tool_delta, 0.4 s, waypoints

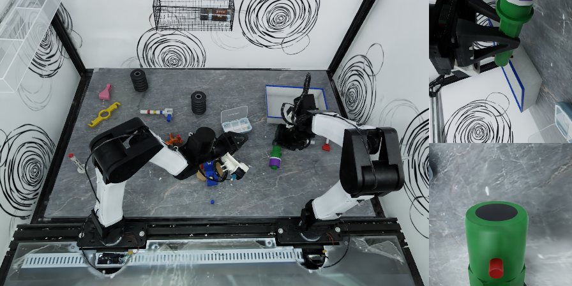R 251 798 507, -30 92 27, 93 34 -13, 26. L 114 739 481, 84 22 50, -33 93 14, 30. Camera 860, 2 85 53, 100 -3 0

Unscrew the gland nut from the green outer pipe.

R535483489524518537488 L500500500500500500499
